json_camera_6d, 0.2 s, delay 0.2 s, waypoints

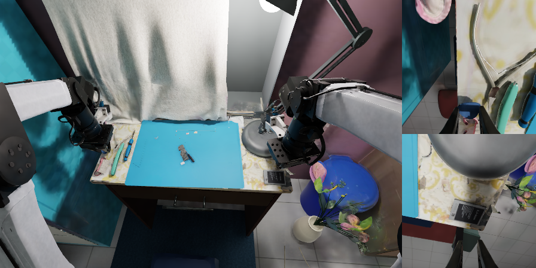R 216 81 545, 3 60 80, 98 -19 10, 19. L -310 48 658, -1 58 82, 100 3 -2, 26. Camera 570, -3 -60 -80
{"right": {"position": [0.216, 0.081, 0.545], "rotation": [-0.218, -0.777, 0.590, 0.975, -0.195, 0.105], "gripper": 0.019}, "left": {"position": [-0.310, 0.048, 0.658], "rotation": [0.036, -0.815, 0.579, 0.999, 0.033, -0.016], "gripper": 0.026}}

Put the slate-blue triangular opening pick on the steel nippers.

{"right": {"position": [0.216, 0.082, 0.545], "rotation": [-0.220, -0.783, 0.582, 0.975, -0.196, 0.104], "gripper": 0.019}, "left": {"position": [-0.297, 0.045, 0.663], "rotation": [0.041, -0.819, 0.572, 0.999, 0.017, -0.047], "gripper": 0.032}}
